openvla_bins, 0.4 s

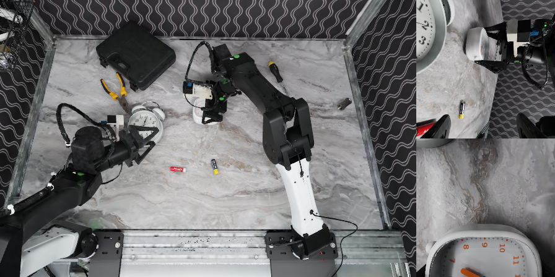R -8 -97 919, -46 42 79, 6 -87 50, 93. L -161 -1 781, 75 -37 55, 29 -56 -78, 68. Camera 852, 1 -37 -93

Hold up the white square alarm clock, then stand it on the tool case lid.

128 128 128 128 128 128 255 128 128 128 128 128 128 187
